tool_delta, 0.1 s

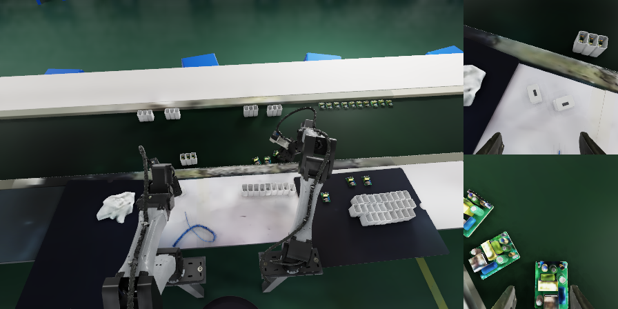R 219 979 669, -52 81 27, 48 2 88, 48. L -253 806 409, -27 75 60, 92 1 40, 66. Camera 984, -1 83 56, 100 1 0

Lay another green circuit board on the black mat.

R498504504499500501501 L500500500500500500501
